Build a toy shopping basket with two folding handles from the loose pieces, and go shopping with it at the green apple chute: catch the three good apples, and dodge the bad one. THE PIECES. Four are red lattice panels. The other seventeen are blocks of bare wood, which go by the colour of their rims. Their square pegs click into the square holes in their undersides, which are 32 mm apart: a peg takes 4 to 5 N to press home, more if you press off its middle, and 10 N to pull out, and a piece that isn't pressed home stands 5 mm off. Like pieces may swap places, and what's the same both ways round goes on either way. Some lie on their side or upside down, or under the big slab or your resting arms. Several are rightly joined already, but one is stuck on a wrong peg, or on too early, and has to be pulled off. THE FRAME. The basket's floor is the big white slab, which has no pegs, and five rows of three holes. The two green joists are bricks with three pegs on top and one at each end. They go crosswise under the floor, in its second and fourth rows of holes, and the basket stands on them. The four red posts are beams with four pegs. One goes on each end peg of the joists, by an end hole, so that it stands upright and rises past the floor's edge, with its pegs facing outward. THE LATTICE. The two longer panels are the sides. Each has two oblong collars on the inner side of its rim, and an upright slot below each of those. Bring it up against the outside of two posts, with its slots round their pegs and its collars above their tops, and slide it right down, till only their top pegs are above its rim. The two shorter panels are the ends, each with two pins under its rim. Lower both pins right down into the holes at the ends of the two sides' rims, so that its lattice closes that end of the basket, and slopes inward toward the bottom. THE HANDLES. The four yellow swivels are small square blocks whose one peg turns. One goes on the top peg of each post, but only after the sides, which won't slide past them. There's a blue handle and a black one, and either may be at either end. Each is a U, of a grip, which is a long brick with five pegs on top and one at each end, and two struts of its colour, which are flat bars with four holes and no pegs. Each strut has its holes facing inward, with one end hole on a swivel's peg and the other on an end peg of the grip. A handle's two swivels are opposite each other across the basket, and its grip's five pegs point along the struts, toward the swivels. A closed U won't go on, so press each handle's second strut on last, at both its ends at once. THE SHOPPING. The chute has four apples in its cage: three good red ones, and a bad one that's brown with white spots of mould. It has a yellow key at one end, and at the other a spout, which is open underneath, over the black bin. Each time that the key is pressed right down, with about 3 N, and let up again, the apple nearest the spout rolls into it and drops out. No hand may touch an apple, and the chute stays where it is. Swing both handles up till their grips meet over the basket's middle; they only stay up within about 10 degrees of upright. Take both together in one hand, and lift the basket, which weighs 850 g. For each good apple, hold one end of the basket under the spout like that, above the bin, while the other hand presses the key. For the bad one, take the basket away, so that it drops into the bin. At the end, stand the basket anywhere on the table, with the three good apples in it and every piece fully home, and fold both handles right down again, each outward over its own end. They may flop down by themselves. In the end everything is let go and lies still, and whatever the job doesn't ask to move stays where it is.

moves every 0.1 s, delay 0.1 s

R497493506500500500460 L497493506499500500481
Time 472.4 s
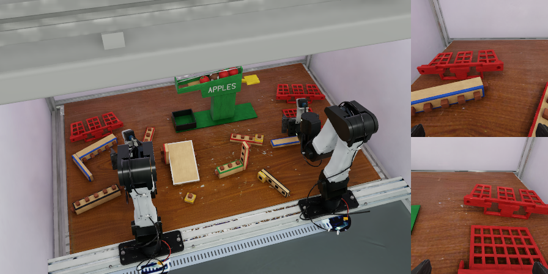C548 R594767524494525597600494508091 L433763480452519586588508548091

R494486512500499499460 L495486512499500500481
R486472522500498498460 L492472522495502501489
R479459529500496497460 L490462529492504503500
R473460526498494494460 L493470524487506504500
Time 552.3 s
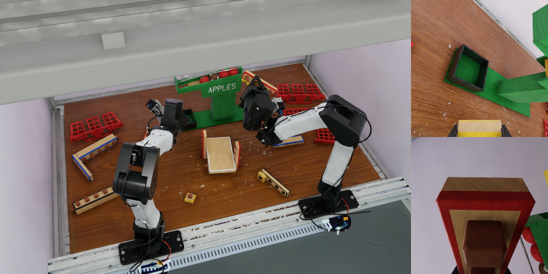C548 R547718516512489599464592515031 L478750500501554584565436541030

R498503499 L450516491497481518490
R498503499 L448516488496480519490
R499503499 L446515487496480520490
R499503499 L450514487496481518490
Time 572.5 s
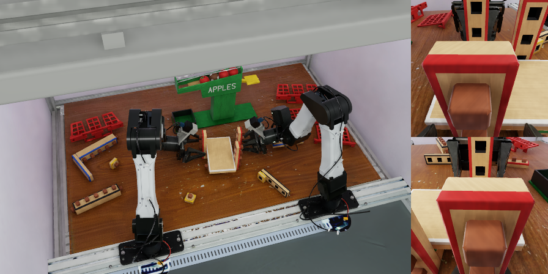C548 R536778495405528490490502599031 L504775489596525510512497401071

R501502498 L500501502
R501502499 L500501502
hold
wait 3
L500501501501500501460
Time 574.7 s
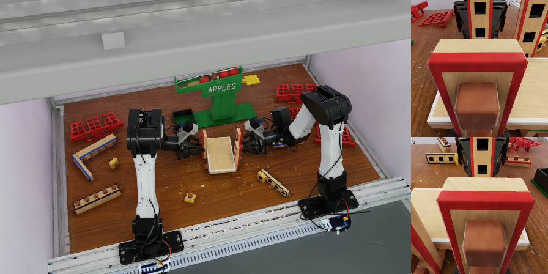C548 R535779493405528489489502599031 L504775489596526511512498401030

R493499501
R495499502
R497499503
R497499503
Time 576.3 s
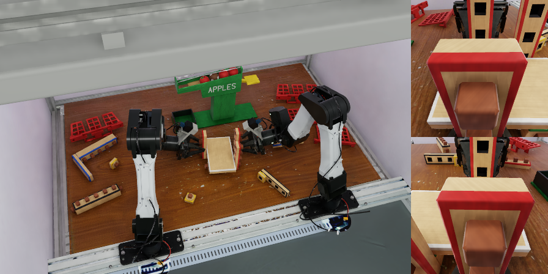C548 R534778494405528490490501599031 L504775489596526511512498401030

R497488515508502503490
R497490511506501502490
R496491508505501502490
R496493506503500502490
R496494503502499501490
R496496501501499501490
R496497498500498501490
R498497498
R499497499
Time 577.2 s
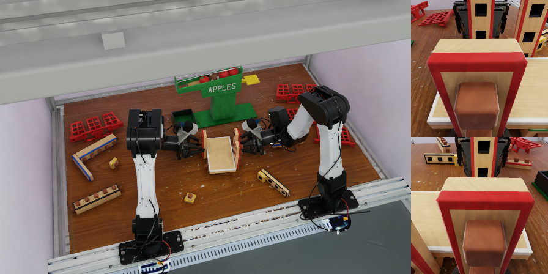C548 R533778494405528490489501599031 L504775489596526511512499401030

R499497499
R499497499
R499497499
R499497499
R499497499
R499497499
R499497499
R499497499
R500497499
R500498499
R500498499
R500497499
R500498499
R500498499
R500498499
R500498499
R500498499
R500498499
R500498499
R500498499
R500498499
R500498499
R500498499
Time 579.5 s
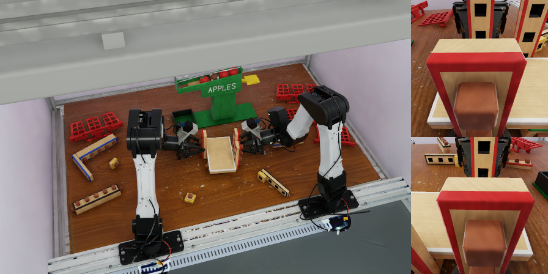C548 R533778493405528489489501599031 L504775489596526511512498401030

R500498499
R500498500
R500498500
R493494497502497502490 L503498499500501499490
R488490495503496504490 L505497498500502498490
R485488494504495505490 L507496497501503497490
R484486494505494505490 L508495497501503497490
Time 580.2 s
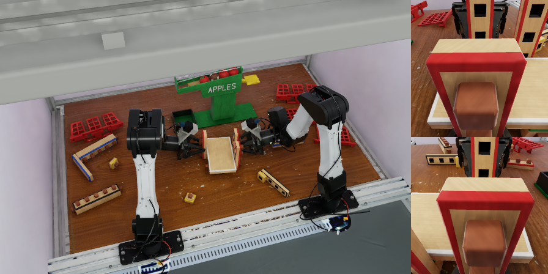C548 R533778493405528488488502599031 L504775489596526511512498401030

R485486494506495504490 L510493496501504496490
R487486495506495503490 L512492495501504495490
R487486495506495502490 L515490494502505494490
R487486495506495502490 L515490494502505494490
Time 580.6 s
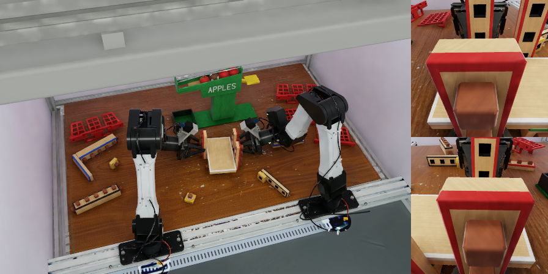C548 R532778493405528487488503599031 L504775489596526511512498401030

R488486494506497504490 L515490494502506494490
R489486493506499506490 L515490494503506494490
R490487493506497508490 L515490493503506494490
R490488494506495509490 L515490493503506494490
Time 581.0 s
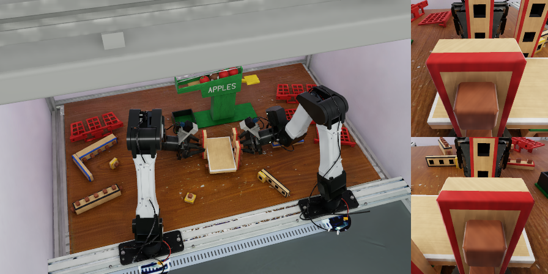C548 R532778493405528488489504599031 L504775489596526511512497401030

R489488494507493507490 L515490494503506494490
R489486494507491504490 L516490493502506494490
R489486494507493503490 L515490493502506494490
R489486493507495503490 L515490493502506494490
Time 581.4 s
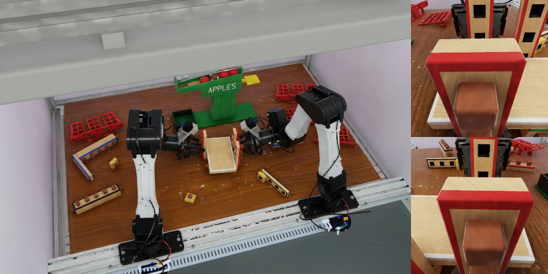C548 R532778493404526487487504599031 L504775489596526511512497401030

R489486493507497504490 L516490493503506494490
R489486493507497504490 L516490493502506494490
R489486493507496504490 L516490493503506494490
R489486493507496504490 L515490493502506494490
R489486493507496504490 L515490493503506494490
R489486493507496504490 L516490493502506494490
R489486493507496504490 L516490493502506494490
R489486493507496504490 L516490493502506494490
R495493496504498502490 L508495496502503497490
R500500500502500500490 L500500499501500500490
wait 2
L502500499501500500530
L502500499501500500530
L502500499501500500526
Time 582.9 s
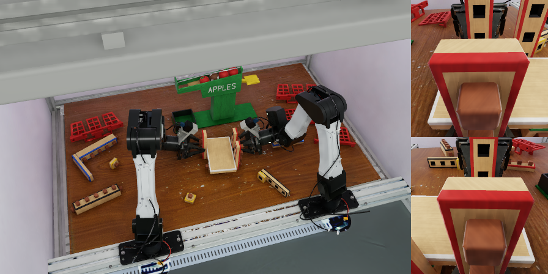C548 R531778493405526486487503599031 L504775489596526511512498401046

hold
hold
hold
L499500499
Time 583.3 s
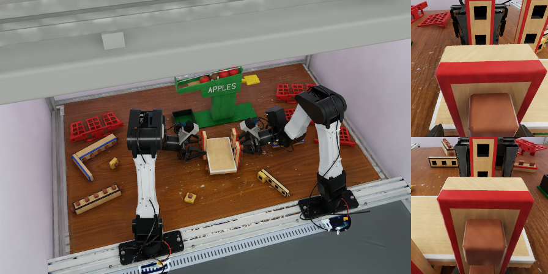C548 R531778493405526486486503599031 L504775489596526511512498401059

hold
hold
L490497499
L482495498
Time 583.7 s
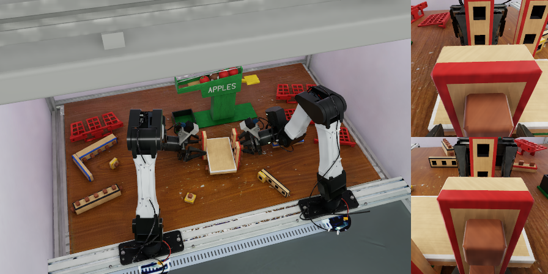C548 R531778493405526486486503599031 L504775489596526511512498401059

L471494498499498502500
L463493499497496505500
L462497497493493510512
L465500494490491514512
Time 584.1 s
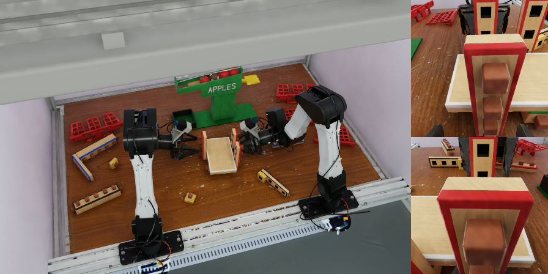C548 R531778493405526486486503599031 L496773490595528514515499401062

L468500493488488517506
L469501494487486518500
L469505494485483517500
L468509495484481516500
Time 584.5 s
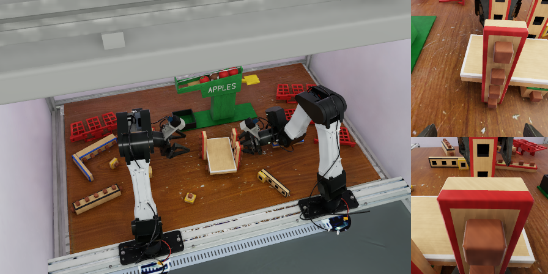C548 R531778493405526486486503599031 L487770489587543523527496404071

L467511497485479515500
L466510500487478515500
L466508503489477514500
L466507504490476513500
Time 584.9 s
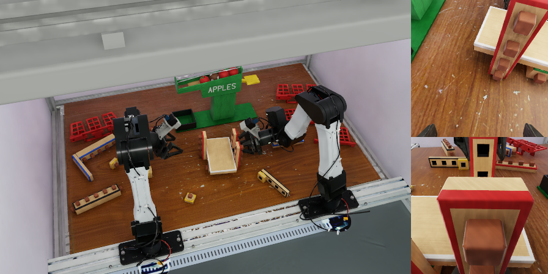C548 R531778493405526486486503599031 L479771487575558531545490411071

L465506506492475512500
L464506507493474511500
L464505509495473510500
L464504510496472509500
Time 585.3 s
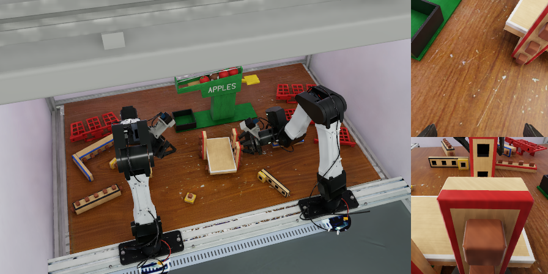C548 R531778493405526486486502599031 L472772488560568542565490424071

L463504512497472508500
L462502514499471508500
L462502516501471507500
L462502517502471506500
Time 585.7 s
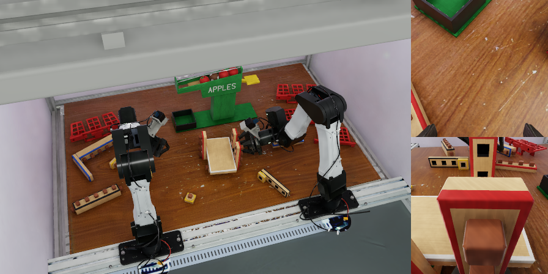C548 R531778493405526486486502599031 L464772490543574552582493443071

L464502520503471505500
L466502521504473504500
L471501519505479504500
L476502518505483503500
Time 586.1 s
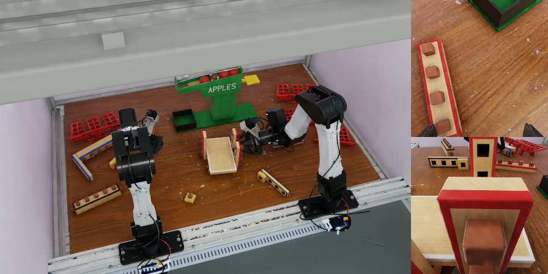C548 R531778493405526486486502599031 L456774494526575561594496465071

L480503517504486503500
L483506515503488503500
L485509513502490502500
L487512511501491502500
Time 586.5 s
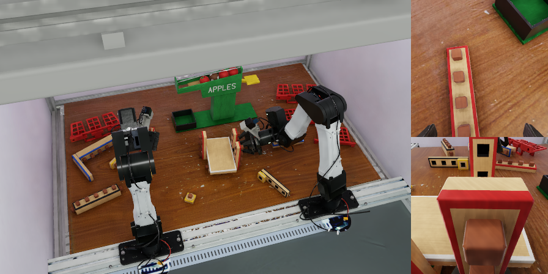C548 R531778493405526486486502599031 L452773497517572567597499476071

L489513511501492502500
L490513511501493502500
L492512511501494502500
L493510508500496502500
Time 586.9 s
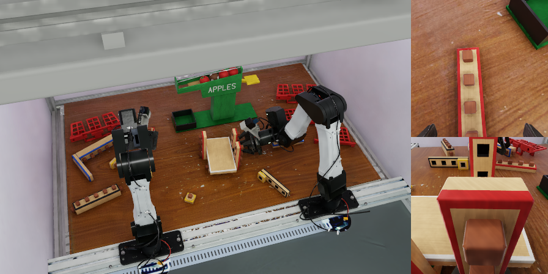C548 R531778493405526486486502599031 L450774499513572569598499482071

L494509506500497502500
L494508505500498502500
L495508505
L495509505
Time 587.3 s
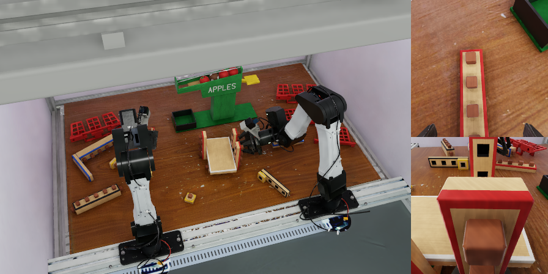C548 R531778493405526486486502599031 L450774500512571569599499484071

L495509504
L495509504
L495509504
L495509504
L495509504
L495509504
L496507503
L497502503
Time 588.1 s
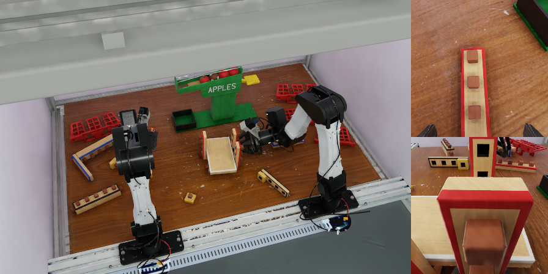C548 R531778493405526486486502599031 L449776500511572569599500485071

L498499502
L499499502
hold
hold
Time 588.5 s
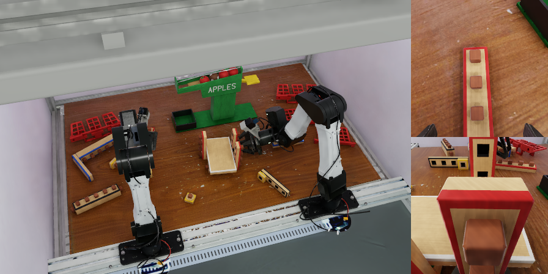C548 R531778493405526486486502599031 L449777501510572569599501485071

L500503505
L500507508501499500500
L501512514
L501512518502498500500
L500506517502498500500
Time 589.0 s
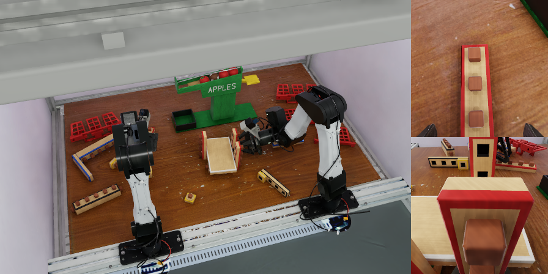C548 R531778493405526486486502599031 L449781502510573568599500486071

L499500519504498500500
L497496520505498501500
L498498520505498501500
L499499516503499501500
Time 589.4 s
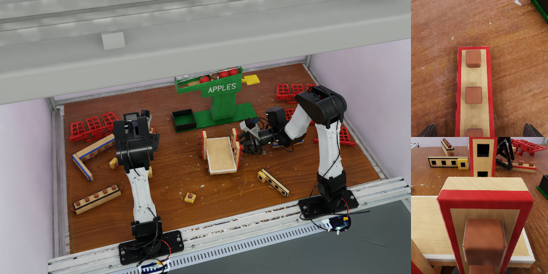C548 R531778493405526486486502599031 L450785505509573568599500487071

L499498514503499500500
L498497514503499500500
L498498514503499500500
L499499514503499501500
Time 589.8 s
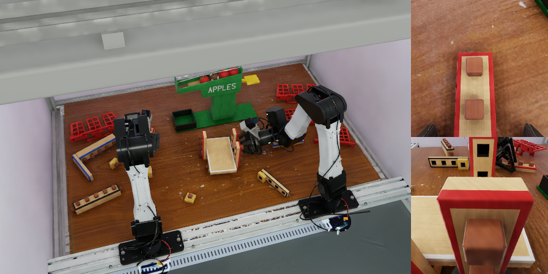C548 R531778493405526486486502599031 L450787508508572569599499488071

L500499513
L500497511
L499497508
L499497506
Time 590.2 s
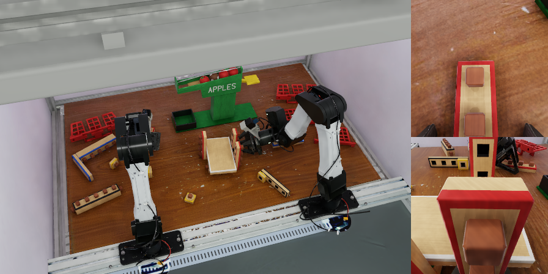C548 R531778493405526486486502599031 L450787510508571570599500489071

L499497506
L499498505
L500498503
L500499502
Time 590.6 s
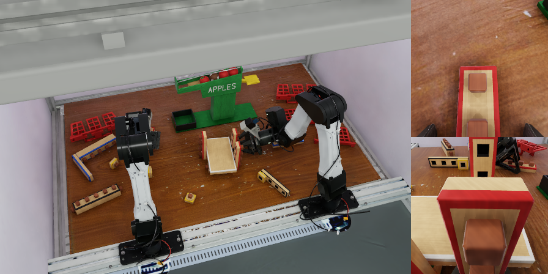C548 R531778493405526486486502599031 L449787511507571570599501489071

L500498502
L500498502
L500498502
L500498502
L500498502
L500498501
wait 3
L500499500500500499460
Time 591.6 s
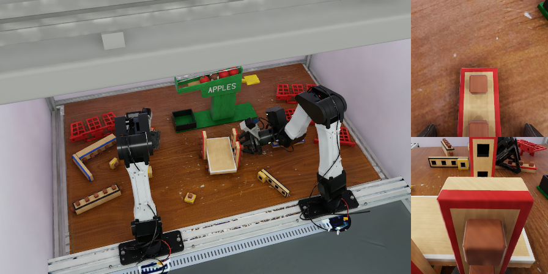C548 R531778493405526486486502599031 L449787511507571570599501489071

L500500500500500499460
L500500500500500499460
L500499500500500500468
L500500500500500500470
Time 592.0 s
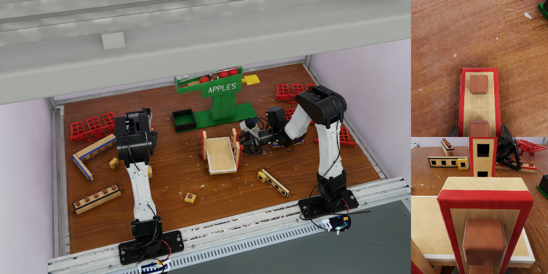C548 R531778493405526486486502599031 L449787511507571570599501489031

L500499500500500500470
L500500500500500500470
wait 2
L500495500
L500491500
L500484500
L500477500
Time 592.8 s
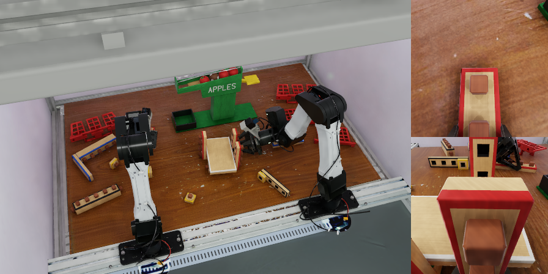C548 R531778493405526486486502599031 L449787511507571570599500489031

L500472500
L500468500
L501473500
L501481498
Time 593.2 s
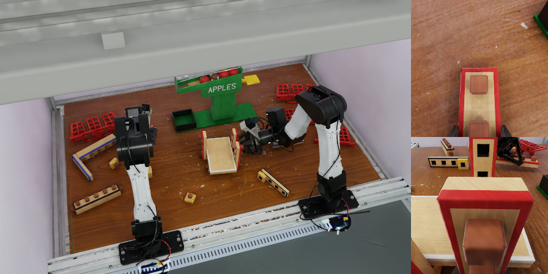C548 R531778493405526486486502599031 L449782512507571570599500489031

L501488497
L501490497
L500488499
L500488499
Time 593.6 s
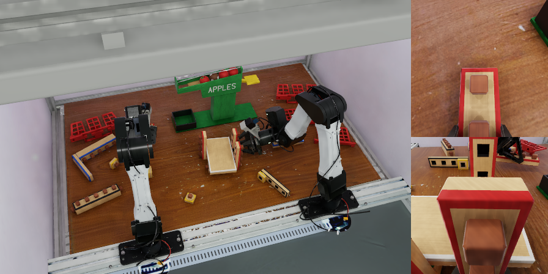C548 R531778493405526486486502599031 L449781511507572569599500489031

L500488500
L500487500
L500487500
L500487500
L500487500
L500487500
L500488500
L500492500
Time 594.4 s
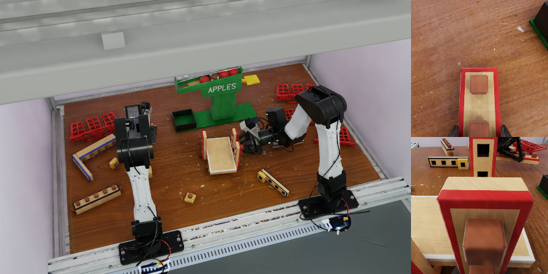C548 R531778493405526486486502599031 L449780511507571570599500489031

L500497500
hold
hold
R500500500500500500530 L505493501500500496490
R500500500500500500530 L510486502500499493490
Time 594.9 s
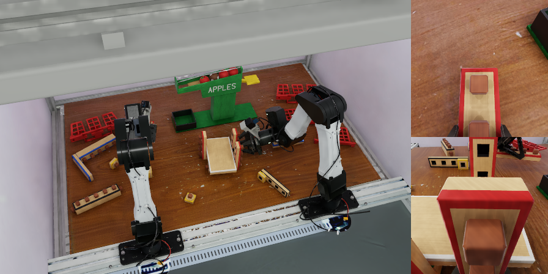C548 R531778493405526486486502599032 L449778511507571570599500490031

R500500500500500500526 L516484500498497488490
R501502499 L521484497496496484490
R509502499 L524489492493494480490
R517499500 L525494488490493477490
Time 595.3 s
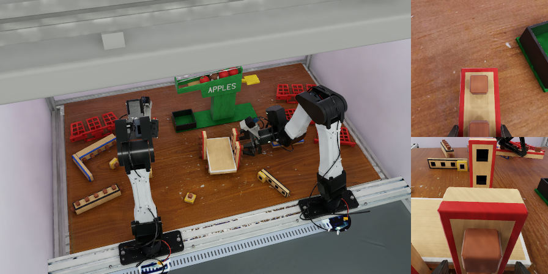C548 R531777494404526487486501599060 L453773512511571570599491494031

R530496497 L525497486488492476490
R541495493497498498500 L526497485488491475490
R533501487495497498500 L520498488491494481490
R531505472493496497512 L518498488491494483490
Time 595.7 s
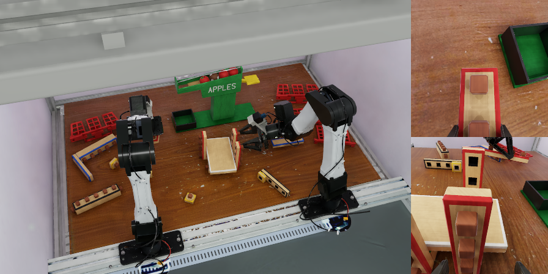C548 R539772498404526491490495599060 L459771509519574564596472504031

R531507460492496497512 L517498489491494484490
R532505457492496497506 L517497490491494484490
R523503458494498499500 L520496488490493483490
R513506456493498499500 L522496486488492481490
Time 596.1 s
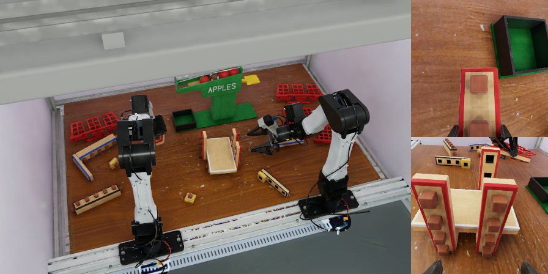C548 R547770491404528491489495599071 L463771506525577559590460515031

R502509458492498500500 L524496484486491479490
R492505468493499501500 L525496483485490478490
R491503483495500501500 L524497482484489478490
R496503492495501500500 L524498481483489479490
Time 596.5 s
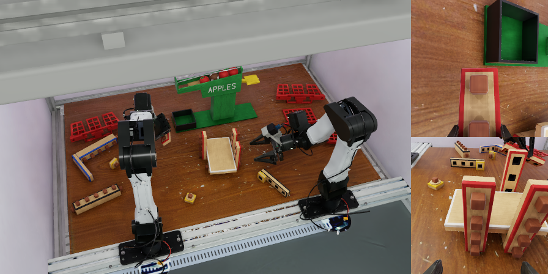C548 R548771480404527488487497599071 L468770503532578553580447529031

R500503498496502500500 L524498481483489479490
R501505496495501499500 L524497480482489479490
R502507495495501499500 L523497479481488480490
R502508494495501498500 L523497479481488480490
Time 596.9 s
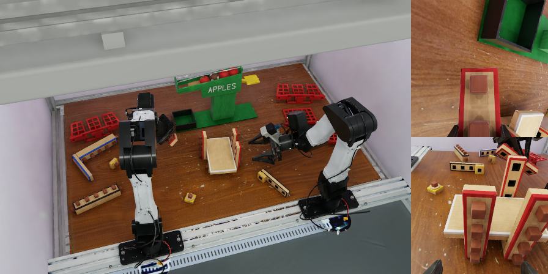C548 R547769480404525489488496599071 L474769498540580545565441547031

R503509494495501498500 L523498479481488481490
R503510493494500498500 L522498479480488481490
R503510492494500498500 L522499478479488482490
R503510492494500498500 L521499478479488482490
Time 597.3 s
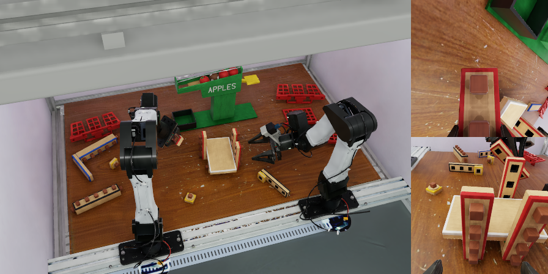C548 R546769481404525489488496599071 L479769494547580537549441564031

R503510492494500498500 L521501476478488482490
R503510492494500497500 L521502475477487483490
R503510492494500497500 L521505472475487483490
R503511492494500497500 L521508469473487484490
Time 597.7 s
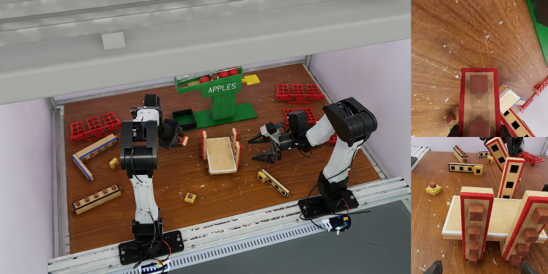C548 R546769481404524489488496599071 L484769489554579529532448579031

R503510492494500498500 L520510467472487484490
R503510492494500498500 L519514465470487485490
R503510492494500498500 L519516465469487485490
R503510492494500497500 L519516466468487486490
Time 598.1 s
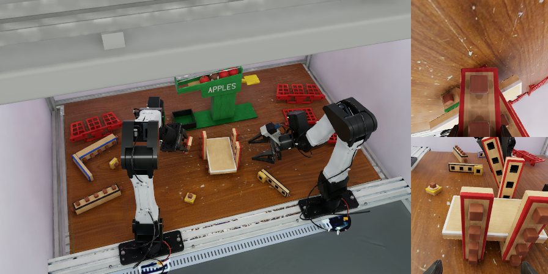C548 R546769481404524490488496599071 L489770484560577521516463591031

R503511492494500497500 L518517467468487486490
R503510493495500498500 L518518467467487487490
R503509493495500498500 L516519468468488488490
R502509494495500498500 L516518469470489489490
